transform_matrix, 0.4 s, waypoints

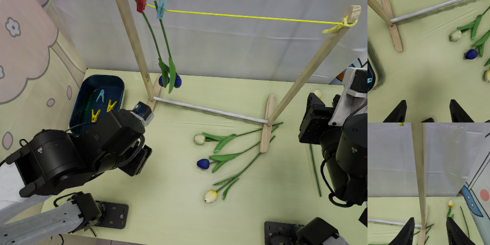R 273 -230 336, 93 -7 -37, -5 -100 7, 44. L 177 156 197, 37 -18 -91, -44 -90 0, 57. Camera 54 5 718, 36 8 -93, 11 -99 -4
right matrix: 0.375 -0.053 0.925 0.273 0.043 -0.996 -0.074 -0.230 0.926 0.067 -0.372 0.336; gripper: 0.044
left matrix: 0.819 -0.436 0.374 0.177 -0.398 -0.900 -0.176 0.156 0.413 -0.005 -0.911 0.197; gripper: 0.057

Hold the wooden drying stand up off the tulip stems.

right matrix: 0.090 -0.145 0.985 0.287 0.023 -0.989 -0.148 -0.217 0.996 0.036 -0.085 0.371
left matrix: 0.793 -0.499 0.350 0.154 -0.463 -0.866 -0.186 0.104 0.396 -0.014 -0.918 0.162; gripper: 0.056
